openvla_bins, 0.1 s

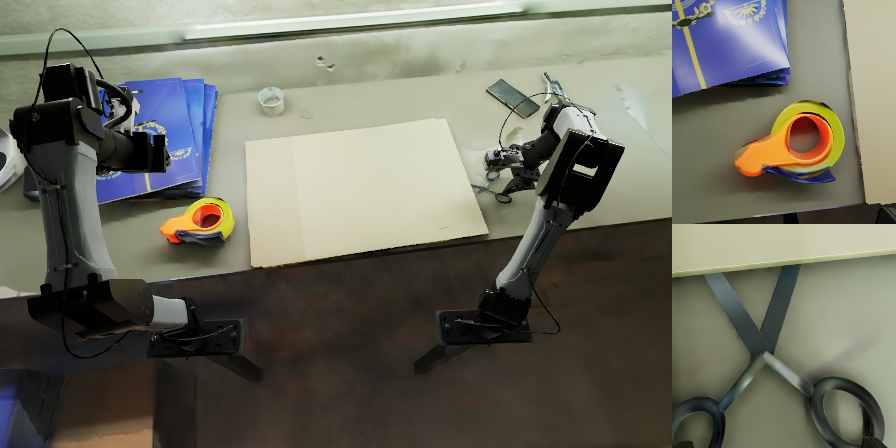R 458 -121 1051, -33 44 83, -6 -89 45, 75. L -372 -121 737, -2 2 100, 100 -4 2, 92. Camera 902, 0 -46 -89

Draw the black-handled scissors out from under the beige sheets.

128 128 130 129 128 128 205 128 128 128 128 128 128 255
